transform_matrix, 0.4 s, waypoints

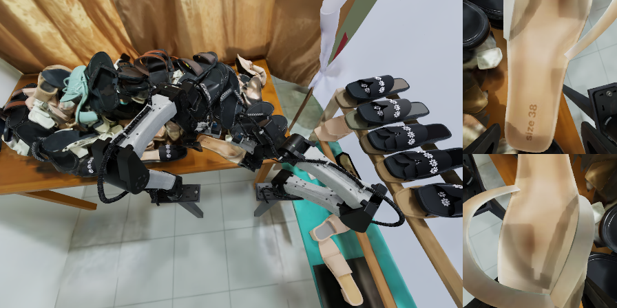R 108 -65 278, 23 56 -80, 91 -40 -2, 74. L 170 97 301, -11 -36 -93, -97 24 2, 81. Camera -198 -2 917, 45 -2 -89, -2 -100 1
right matrix: 0.334 0.914 0.229 0.108 0.723 -0.404 0.560 -0.065 0.605 -0.021 -0.796 0.278; gripper: 0.074
left matrix: -0.220 -0.970 -0.107 0.170 -0.901 0.244 -0.359 0.097 0.374 0.018 -0.927 0.301; gripper: 0.081

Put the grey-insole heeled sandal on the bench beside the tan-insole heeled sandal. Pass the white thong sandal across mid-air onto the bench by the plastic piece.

right matrix: 0.302 0.925 0.229 0.107 0.718 -0.379 0.583 -0.062 0.627 -0.012 -0.779 0.286; gripper: 0.033
left matrix: -0.244 -0.965 -0.098 0.170 -0.919 0.262 -0.293 0.110 0.309 0.019 -0.951 0.298; gripper: 0.083
